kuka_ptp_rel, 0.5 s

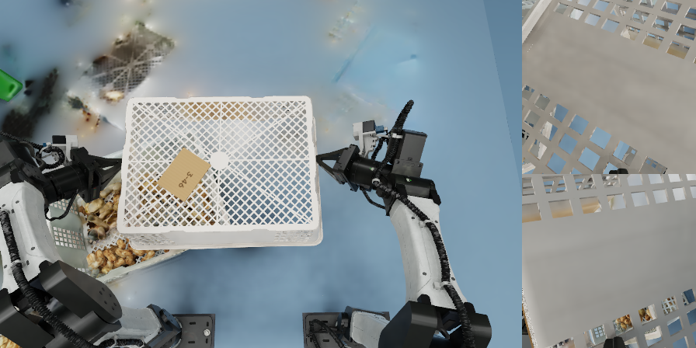R joints -11 84 60 -30 -54 33, 361 -139 385, 48 73 -48, -13 -48 -87, 0. L joints 38 98 81 -64 56 -13, 350 304 393, 58 -61 -55, 40 -37 84, 0. Camera 67 4 1059, 36 -1 -93, -1 -100 1

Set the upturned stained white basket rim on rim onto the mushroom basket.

R: PTP_REL {A1 9.47, A2 5.40, A3 1.96, A4 12.35, A5 -0.21, A6 8.03}
L: PTP_REL {A1 9.00, A2 3.65, A3 2.41, A4 -3.31, A5 -0.22, A6 5.21}
